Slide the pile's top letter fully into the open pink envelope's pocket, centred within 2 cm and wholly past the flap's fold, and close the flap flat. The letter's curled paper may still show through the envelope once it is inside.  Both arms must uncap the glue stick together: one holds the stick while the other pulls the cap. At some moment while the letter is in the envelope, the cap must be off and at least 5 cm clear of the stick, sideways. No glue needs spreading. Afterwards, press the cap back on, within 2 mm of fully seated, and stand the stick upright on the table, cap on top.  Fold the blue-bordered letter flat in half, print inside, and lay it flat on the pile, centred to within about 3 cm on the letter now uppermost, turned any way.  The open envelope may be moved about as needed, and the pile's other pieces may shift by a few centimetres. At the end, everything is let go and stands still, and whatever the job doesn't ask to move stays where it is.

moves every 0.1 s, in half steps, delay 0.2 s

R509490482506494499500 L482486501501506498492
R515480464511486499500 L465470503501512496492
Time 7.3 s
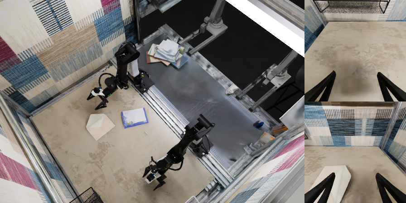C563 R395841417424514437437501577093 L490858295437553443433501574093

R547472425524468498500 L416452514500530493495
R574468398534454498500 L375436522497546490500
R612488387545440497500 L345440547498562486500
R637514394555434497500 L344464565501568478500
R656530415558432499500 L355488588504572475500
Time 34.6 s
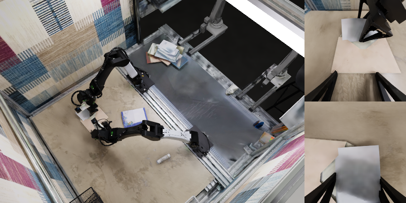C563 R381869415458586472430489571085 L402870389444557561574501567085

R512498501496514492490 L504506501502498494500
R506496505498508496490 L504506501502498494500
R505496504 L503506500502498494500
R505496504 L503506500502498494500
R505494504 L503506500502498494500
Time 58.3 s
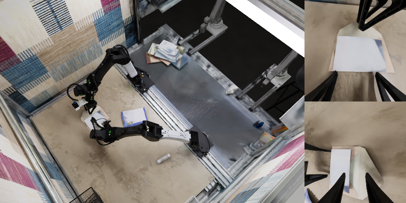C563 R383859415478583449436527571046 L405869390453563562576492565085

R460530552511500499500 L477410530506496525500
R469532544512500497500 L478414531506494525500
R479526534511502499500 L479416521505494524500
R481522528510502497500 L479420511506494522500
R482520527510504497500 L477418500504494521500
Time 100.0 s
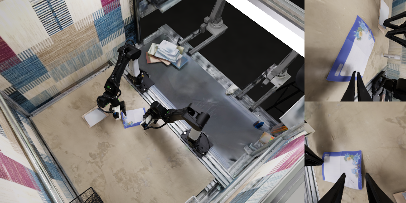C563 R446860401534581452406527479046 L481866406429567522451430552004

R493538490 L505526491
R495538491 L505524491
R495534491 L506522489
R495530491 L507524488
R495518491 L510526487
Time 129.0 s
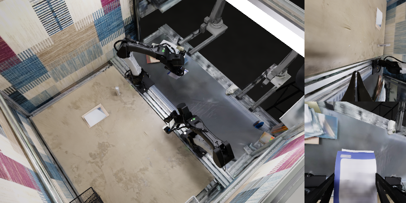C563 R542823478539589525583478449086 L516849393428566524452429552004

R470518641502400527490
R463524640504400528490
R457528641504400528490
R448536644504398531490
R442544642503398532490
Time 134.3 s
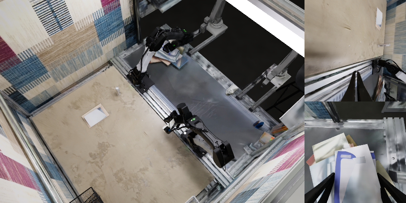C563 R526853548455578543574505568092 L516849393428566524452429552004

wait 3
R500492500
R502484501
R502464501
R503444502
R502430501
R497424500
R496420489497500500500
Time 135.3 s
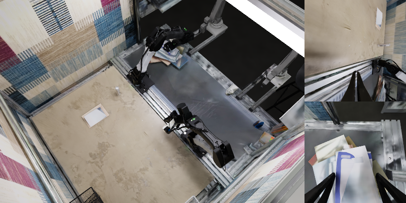C563 R527848549456578543574505567092 L516849393428566524452429552004

R497416480495500496500
R496438479
R495458481
R493474482
R498478486498498493500
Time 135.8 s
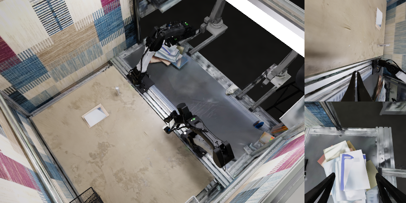C563 R527838549454578542574507567092 L516849393428566524452429552004

R503478487499498492500
R504478488499498492500
R506480489499498492500
R505486491500500493500
R503494492
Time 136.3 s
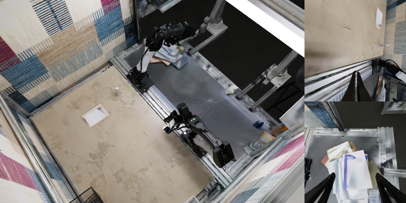C563 R527836548455579542574506567092 L516849393428566524452429552004

R502502494
R500508497
R498508499
R497508500
R499508502
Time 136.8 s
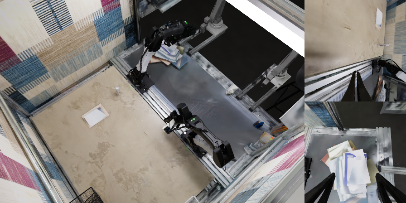C563 R528834547457580542574504567092 L516849393428566524452429552004

R499506502
R502504501
R502504501
R502504501
R502504501
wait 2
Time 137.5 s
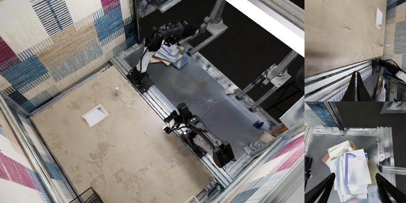C563 R527835547456580542574505567092 L516849393428566524452429552004

hold
hold
hold
hold
hold
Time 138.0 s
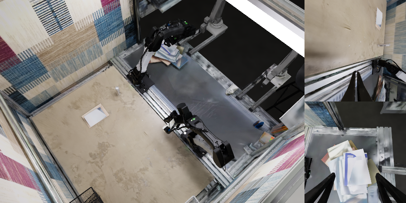C563 R527835547457580542574505567092 L516849393428566524452429552004

hold
hold
hold
hold
hold
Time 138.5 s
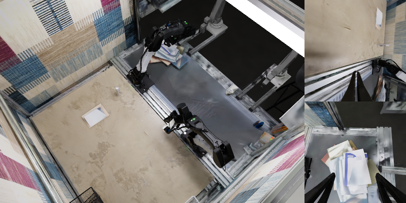C563 R527835547457580542574505567092 L516849393428566524452429552004

hold
hold
hold
hold
hold
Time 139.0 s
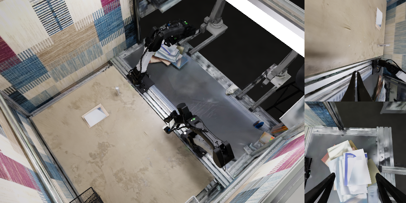C563 R527835547457580542574505567092 L516849393428566524452429552004

done
